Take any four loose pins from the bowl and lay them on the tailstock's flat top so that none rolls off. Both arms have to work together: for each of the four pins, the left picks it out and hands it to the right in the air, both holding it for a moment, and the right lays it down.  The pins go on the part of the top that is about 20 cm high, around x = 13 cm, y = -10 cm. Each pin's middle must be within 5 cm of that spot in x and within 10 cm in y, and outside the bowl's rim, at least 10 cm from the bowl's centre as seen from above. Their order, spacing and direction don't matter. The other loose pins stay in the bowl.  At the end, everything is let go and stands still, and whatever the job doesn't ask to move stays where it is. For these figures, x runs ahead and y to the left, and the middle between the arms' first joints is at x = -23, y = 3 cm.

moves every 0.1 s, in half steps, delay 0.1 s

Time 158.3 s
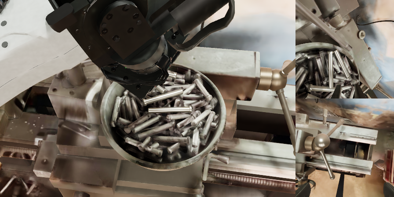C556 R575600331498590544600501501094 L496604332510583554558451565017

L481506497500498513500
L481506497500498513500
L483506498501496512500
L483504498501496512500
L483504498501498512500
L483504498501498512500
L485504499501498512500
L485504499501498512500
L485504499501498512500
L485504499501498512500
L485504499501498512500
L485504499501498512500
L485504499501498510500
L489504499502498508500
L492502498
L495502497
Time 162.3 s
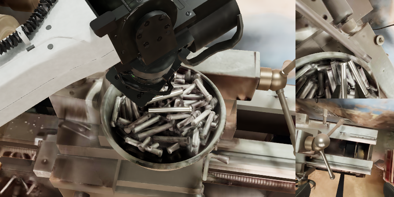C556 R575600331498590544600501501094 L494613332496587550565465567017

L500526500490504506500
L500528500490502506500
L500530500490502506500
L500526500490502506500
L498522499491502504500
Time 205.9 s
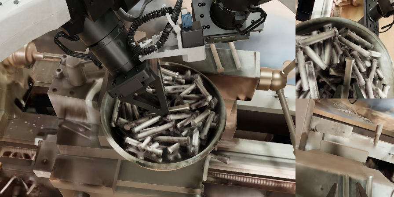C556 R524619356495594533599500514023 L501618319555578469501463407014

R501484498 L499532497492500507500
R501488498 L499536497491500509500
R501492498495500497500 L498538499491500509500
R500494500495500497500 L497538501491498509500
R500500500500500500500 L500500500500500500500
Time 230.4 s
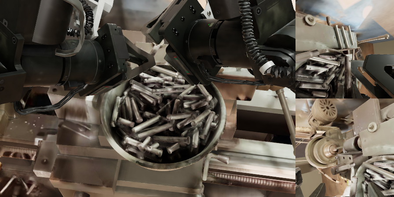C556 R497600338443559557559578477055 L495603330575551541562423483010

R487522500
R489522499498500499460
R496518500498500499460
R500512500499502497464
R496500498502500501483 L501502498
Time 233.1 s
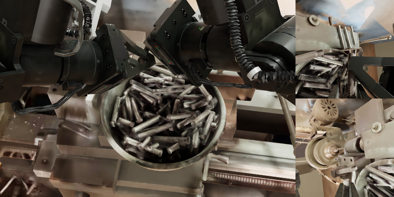C556 R495602339443558558559578479007 L494604330574553541563424484023

R506508494 L502492501
R507506495 L494488499
R510504494 L488484496
R515502497 L473476492
R521498500 L460466490
R523500503494498494493 L441458487505500496540
R527502505493496487493 L430460483505500498540
R528510511492490473493 L427470479503502499540
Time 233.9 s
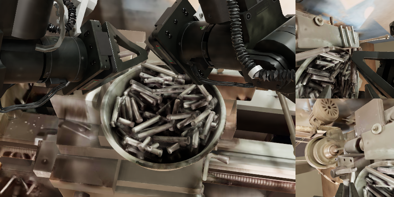C556 R496602340443558558560578480007 L489601330574552542562423485053

R526516512489484462493 L432482475502504501531
R530530516485480451493 L437494473500506500520
R538544514484478446493 L442500473499506502505
R543550512483476443493 L452502476499506502500
R549552510481476442493 L461500479500506500500
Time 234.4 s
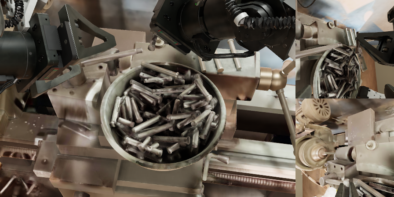C556 R498603346451570552577563488007 L475596327574551543562423486093

R551550511482476440493 L475502482500506500500
R553548511482478440493 L485504485500506500500
R556548510483478439493 L493504487
R561548510482480436493 L496502491
R562544504482480436493 L495500493
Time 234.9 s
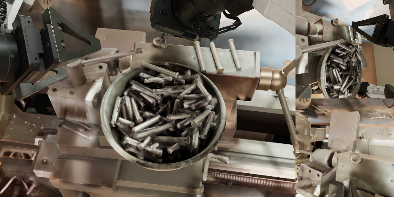C556 R501609354468585542594534503007 L472596326575552541562423485093

R562542499483482434493 L497500494
R559542488482486440493 L496500495
R554540484484488446493 L496500495
R550532479485496460493 L496500495
R542528477487500470493 L496500495
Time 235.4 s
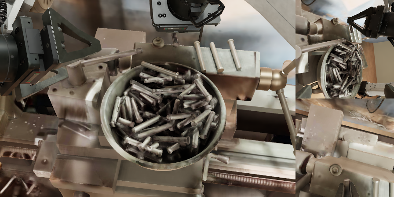C556 R506615358486592538599510513007 L472596326575552541562423485093

R533524477488502480493 L496500495
R528526477489504483493 L496498495
R528532477488504484493 L499496497
R526532478489506487493 L500496500
R523520483492506489493
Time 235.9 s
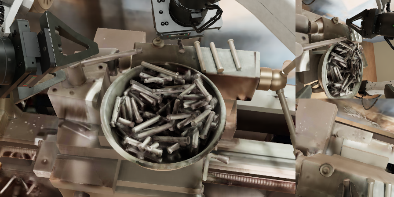C556 R508619357492594534599503515007 L471597325575552541562423485093

R520510484496506491493
R519506485496506491493
R520506484496506491493
R523502483495506493493
R523500483495506493493 L501496503
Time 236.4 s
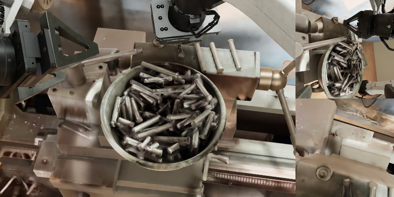C556 R508621357492594534599503515007 L471597325575552541562423485093

R524500481495506493493 L501496503
R523498483495506493493 L502496501
R524498481495506493493 L502496501
R524496481495506493493 L502496501
R524496481495506493493 L502494501
R524496481495506493493 L502494501
R524496481495506493493 L502494501
R524496481495506493493 L502496501
R523496483495506493493 L502494501
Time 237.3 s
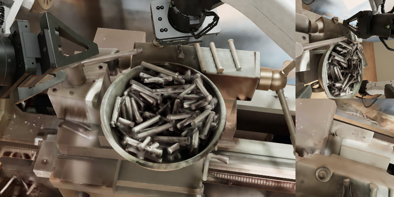C556 R508622357492594534599502515007 L471597325575552540562423485093

R521496482495506493493 L502494501
R516496483496506495493 L502496501
R514494487497506496493 L501496503
R511494488 L502496501
R511494488 L502496501
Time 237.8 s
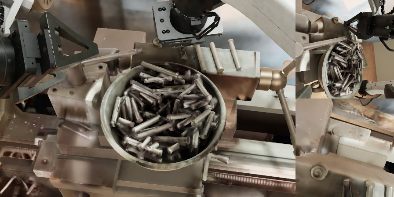C556 R509622357495594534599500515007 L471597325575552541562423485093

R509494487 L502496501
R509494487 L502496501
R508496489 L502496501
R506496489 L502496501
R505498491 L502496501
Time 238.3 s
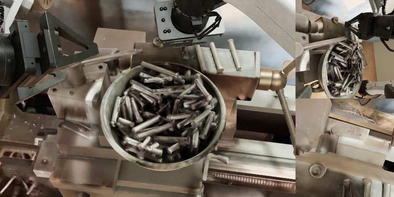C556 R510621356496594534599500514007 L471597325575552541562423484093

R505500491 L501496503
R505498491 L501496503
R505498491
R504504493
R504508493
R503512495
R501512498
R499504502501502503517
R497498505503502504517
R495496504503502504514
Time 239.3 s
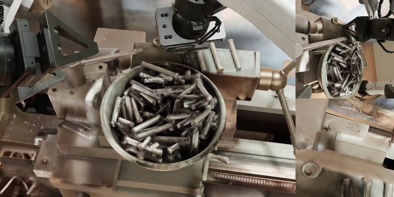C556 R511624355497595531599498514016 L471596325575552541562423484093

R497496505
R497496505
R497496505
R497498505
R497498505
R498492504
R498488504
R498476504
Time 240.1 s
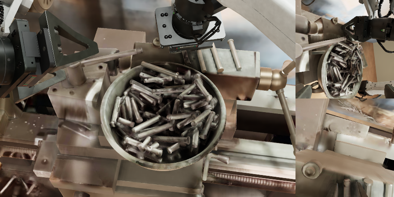C556 R510624355497595532599498514023 L471596325575552541562423484093

R498464504504502502500
R499454502510502503500
R502458496511502501500
R509460482513502500540
R515452472515502501540
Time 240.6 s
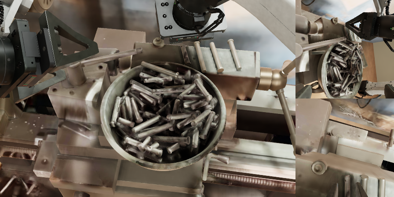C556 R510618356495593537599500513033 L471596325575552541562423484093

R522448460519502503540
R525448459521502502531
R523458462517502502521
R516464470514502503506
R509478487508502502500
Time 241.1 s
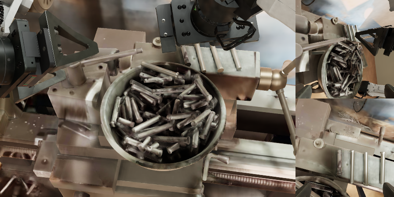C556 R516607345494588546599499514093 L471596325575552541562423484093

R503492495
hold
R496504503
R496504503
R496504503
R496504503
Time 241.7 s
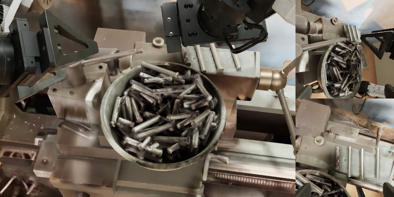C556 R516605344494588548599500514093 L471596325575551541562423484093

R498504504
R498504504
R498504504
R498504504
R498504504
R498504504
R498504504
R498504504
R498504504
R499504502
R499504502
R499504502
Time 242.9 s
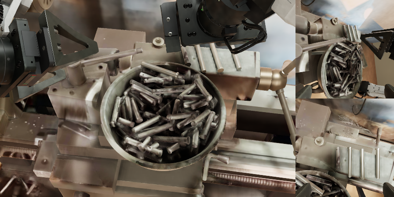C556 R516605345494587548599500513093 L471596325575551541562423484093

hold
hold
hold
hold
hold
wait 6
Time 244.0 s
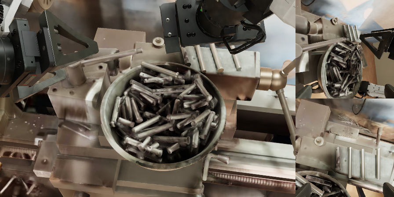C556 R516606345494588548599499513093 L471596325575552541562423484093

hold
hold
hold
hold
hold
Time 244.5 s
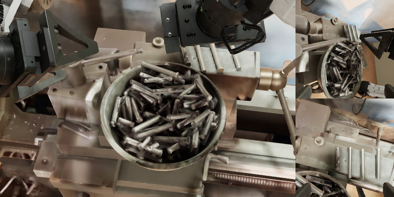C556 R516606345494588548599499513093 L471596325575552541562423484093

done
